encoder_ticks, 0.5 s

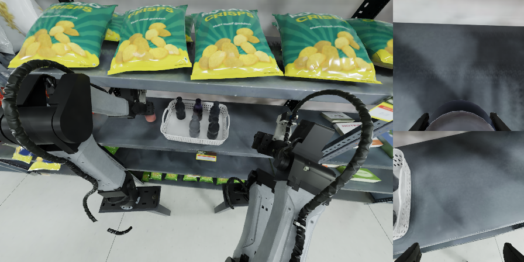R joints -34 14 29 -56 -13 -7, 158 -288 163, 74 -22 -63, -33 -94 -6, 81. L joints 2 98 46 10 4 3, 434 232 76, 74 -5 -67, -6 -100 0, 56. Camera -85 -2 561, 59 -4 -81, -4 -100 2
1665,2204,2382,1408,1895,1969,81,2070,3159,2568,2163,2096,2086,56

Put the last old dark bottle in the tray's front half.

1665,2204,2382,1408,1895,1969,81,2070,3125,2576,2175,2097,2085,15
